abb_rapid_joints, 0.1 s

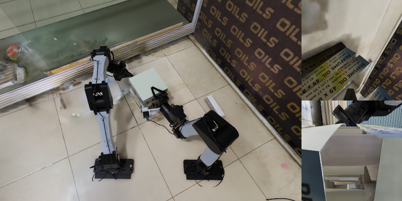R joints 39 98 25 77 2 -91, 337 36 181, 80 60 8, -6 -5 100, 87. L joints 7 140 133 -82 49 -25, 489 162 129, 10 -75 -65, 48 -54 69, 0. Camera -112 46 927, 48 0 -88, 1 -100 1
T_ROB_R: MoveAbsJ [38.9,98.1,25.1,77.5,1.6,-90.5], vmax, fine, tool0;
T_ROB_R: g_MoveTo 87.0;
T_ROB_L: MoveAbsJ [7.5,140.2,132.8,-81.8,49.4,-24.6], vmax, fine, tool0;
T_ROB_L: g_MoveTo 0.0;

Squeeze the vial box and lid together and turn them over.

T_ROB_R: MoveAbsJ [38.9,100.7,22.4,77.4,1.6,-90.5], vmax, fine, tool0;
T_ROB_R: g_MoveTo 83.4;
T_ROB_L: g_MoveTo 0.4;
